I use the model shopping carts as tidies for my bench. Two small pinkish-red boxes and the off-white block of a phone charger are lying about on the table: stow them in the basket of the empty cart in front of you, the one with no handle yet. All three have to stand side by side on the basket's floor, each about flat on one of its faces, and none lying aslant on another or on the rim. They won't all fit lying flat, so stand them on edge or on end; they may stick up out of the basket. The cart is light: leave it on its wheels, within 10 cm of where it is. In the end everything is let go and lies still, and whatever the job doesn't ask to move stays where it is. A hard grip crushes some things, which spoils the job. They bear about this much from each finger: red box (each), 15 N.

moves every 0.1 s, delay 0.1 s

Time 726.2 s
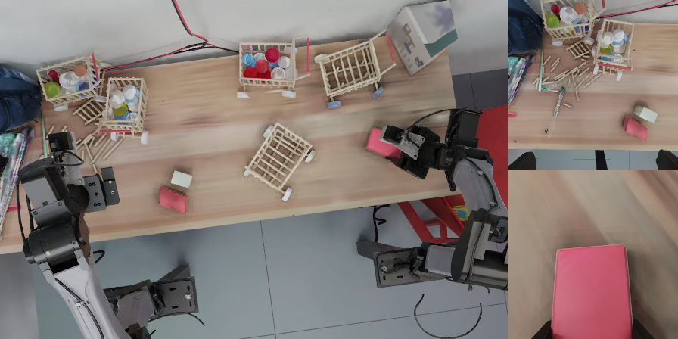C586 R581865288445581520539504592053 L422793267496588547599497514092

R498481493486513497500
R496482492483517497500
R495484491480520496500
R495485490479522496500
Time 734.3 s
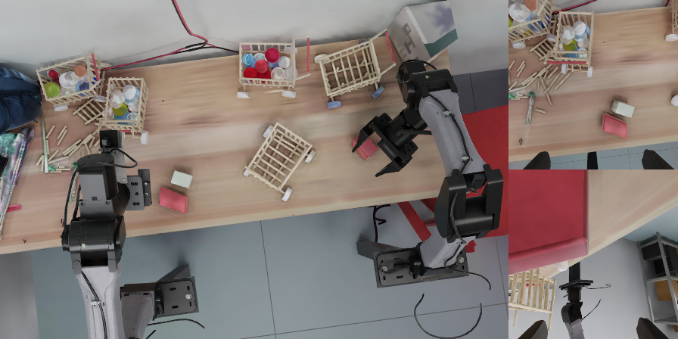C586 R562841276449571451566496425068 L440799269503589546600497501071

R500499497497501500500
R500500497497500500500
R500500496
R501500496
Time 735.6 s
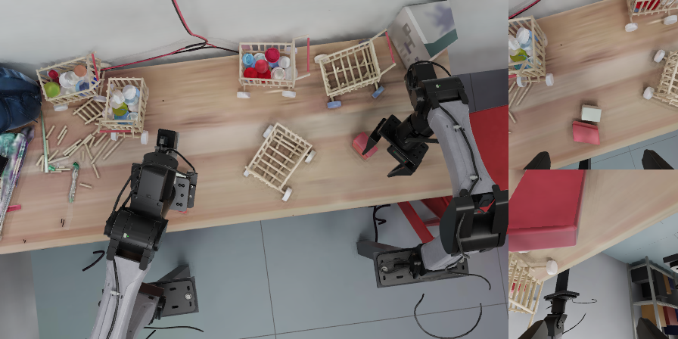C586 R568837275458581458575504434068 L463806271512588546598496482071

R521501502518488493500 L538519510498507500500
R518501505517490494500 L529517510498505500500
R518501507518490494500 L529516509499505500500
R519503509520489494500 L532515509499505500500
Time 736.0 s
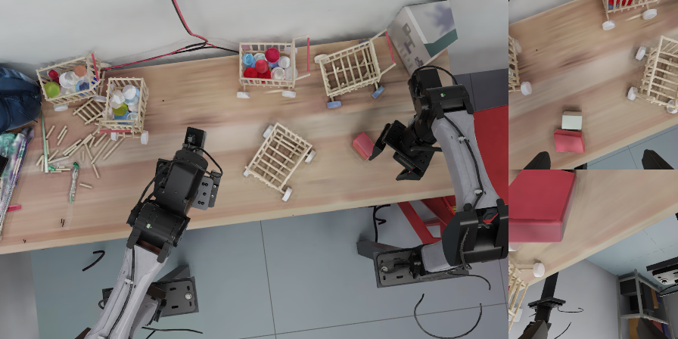C586 R572835273465585462580507441068 L474811272516589543596496473071

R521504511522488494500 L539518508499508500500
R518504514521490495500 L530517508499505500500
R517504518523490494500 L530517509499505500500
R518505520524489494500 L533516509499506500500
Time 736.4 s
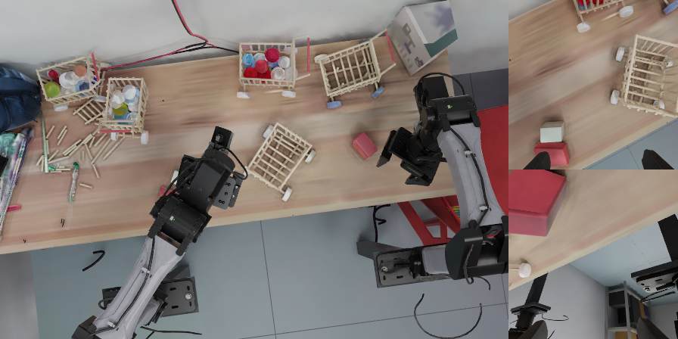C586 R575833270470589466585509448068 L485815273520589541594495465071

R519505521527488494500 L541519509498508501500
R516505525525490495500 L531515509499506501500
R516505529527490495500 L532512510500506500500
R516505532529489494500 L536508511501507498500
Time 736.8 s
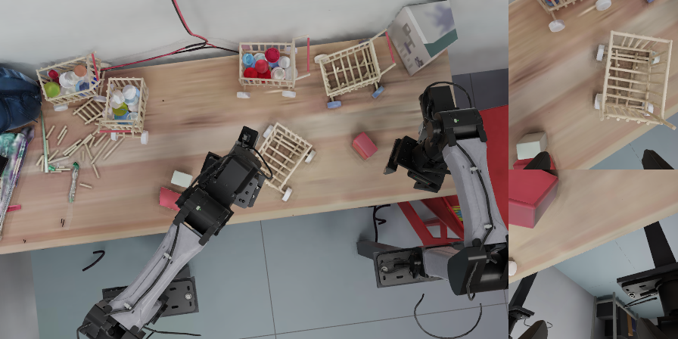C586 R579832267476593471590510457068 L495822273522591536590495457071

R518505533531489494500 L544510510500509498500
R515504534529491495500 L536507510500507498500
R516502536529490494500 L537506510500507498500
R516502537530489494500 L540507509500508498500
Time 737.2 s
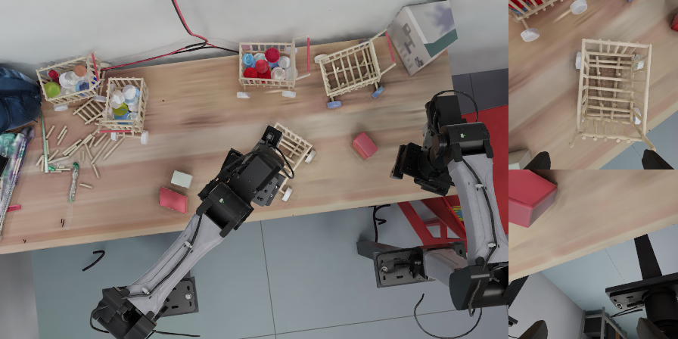C586 R583831267480596480593512466068 L505826274524591533587496451071

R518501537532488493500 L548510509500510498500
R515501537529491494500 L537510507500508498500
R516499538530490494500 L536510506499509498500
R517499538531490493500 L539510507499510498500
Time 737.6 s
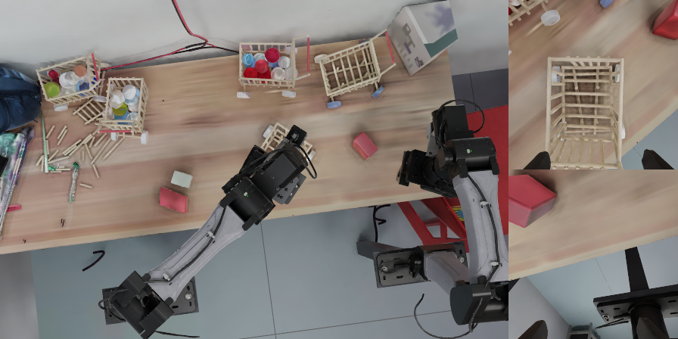C586 R586831266483598489596514476068 L515830275526592531583495445071

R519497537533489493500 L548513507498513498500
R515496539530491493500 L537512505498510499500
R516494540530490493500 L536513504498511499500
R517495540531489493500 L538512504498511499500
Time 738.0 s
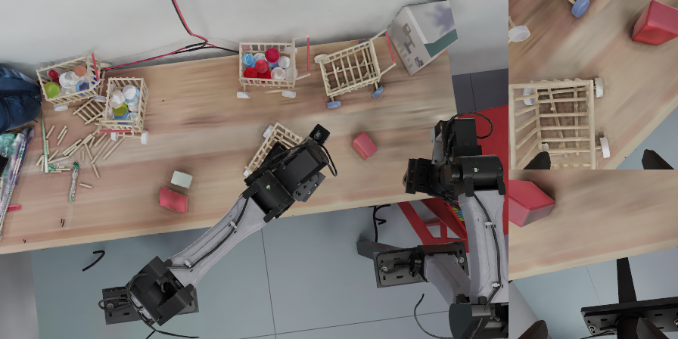C586 R589830266486599500598514486068 L526835276528592527578494438071

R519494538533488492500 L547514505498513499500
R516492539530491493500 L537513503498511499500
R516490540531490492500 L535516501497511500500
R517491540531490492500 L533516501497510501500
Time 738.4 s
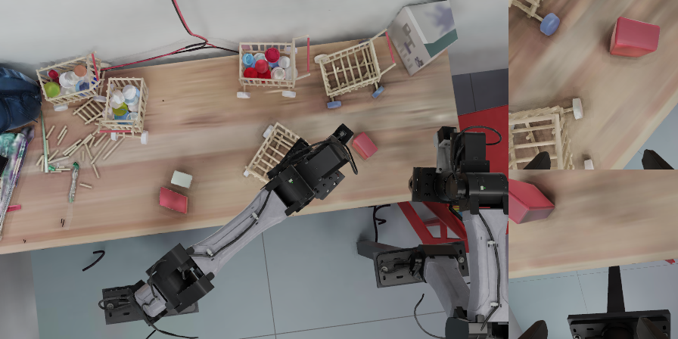C586 R592830265487599509599514496068 L537838277531592524572494431071

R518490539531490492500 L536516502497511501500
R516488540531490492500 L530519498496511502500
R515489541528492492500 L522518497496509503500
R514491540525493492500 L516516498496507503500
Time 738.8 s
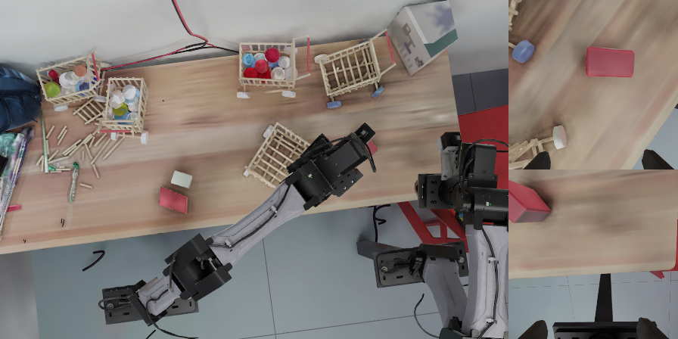C586 R595830264488598518599511505069 L548841279535591523567493426071

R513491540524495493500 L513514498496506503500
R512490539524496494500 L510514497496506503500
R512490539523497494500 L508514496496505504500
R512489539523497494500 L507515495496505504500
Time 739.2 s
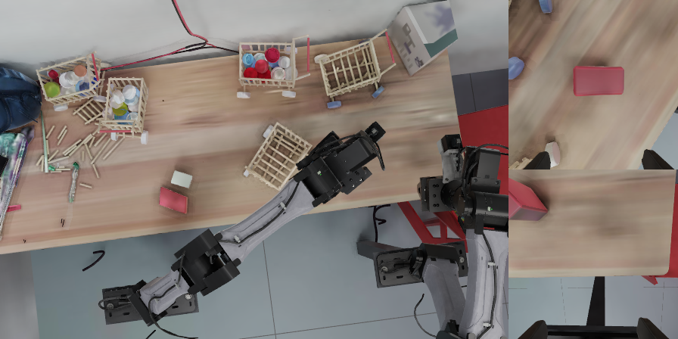C586 R597831264489597520599509509069 L552841280536591523565493424071

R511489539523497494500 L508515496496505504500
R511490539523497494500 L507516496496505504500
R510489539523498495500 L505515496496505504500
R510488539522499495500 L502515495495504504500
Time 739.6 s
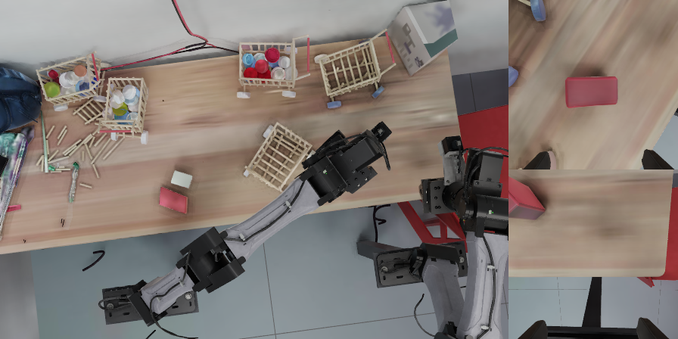C586 R597831264490597522599508511069 L555842281537590522563493423071

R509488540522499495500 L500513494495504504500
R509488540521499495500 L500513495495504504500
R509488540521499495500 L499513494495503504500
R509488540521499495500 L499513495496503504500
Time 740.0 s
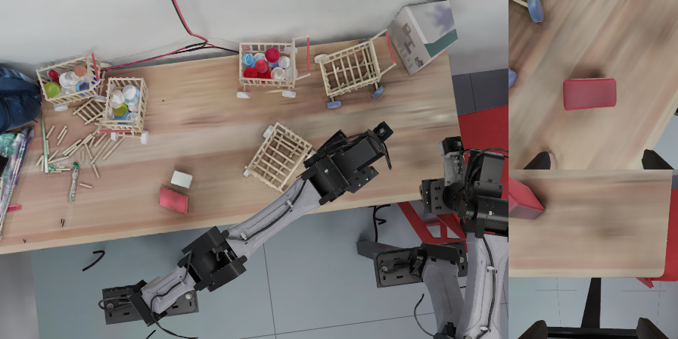C586 R598831264490597522599508511069 L556842280537591521563493422071

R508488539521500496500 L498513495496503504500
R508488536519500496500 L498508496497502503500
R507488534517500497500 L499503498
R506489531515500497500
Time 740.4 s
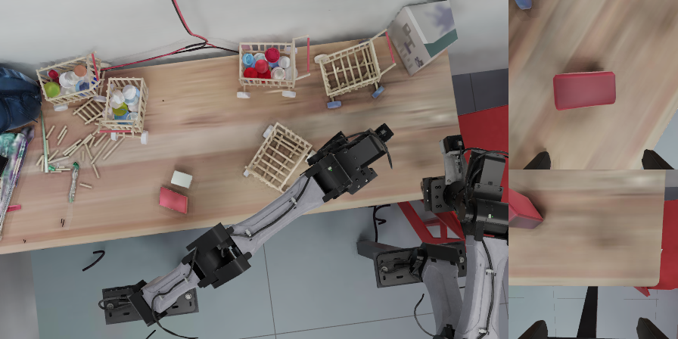C586 R598831267491595529599505512069 L555846279534593517561493421071

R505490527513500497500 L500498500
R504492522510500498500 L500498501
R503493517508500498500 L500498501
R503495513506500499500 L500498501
